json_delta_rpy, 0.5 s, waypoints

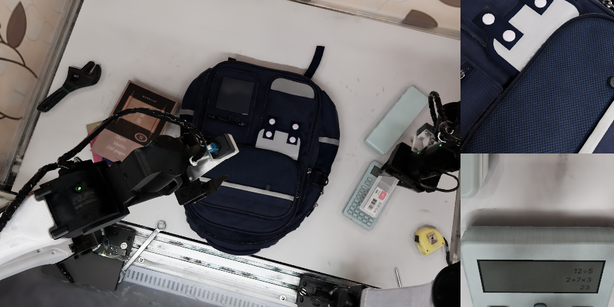R 308 -351 57, -16 7 -99, -33 -95 -1, 39. L 221 49 197, 43 -55 -72, -78 -62 0, 65. Camera 154 1 749, 16 4 -99, 24 -97 0

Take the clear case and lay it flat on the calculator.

{"right": {"position": {"x": -1.9, "y": -0.5, "z": -6.0}, "rotation": {"roll": 0.3, "pitch": 0.5, "yaw": 0.0}, "grip": 0.37}, "left": {"position": {"x": 0.1, "y": 0.7, "z": 0.0}, "rotation": {"roll": -0.3, "pitch": -0.2, "yaw": -0.6}, "grip": 0.70}}
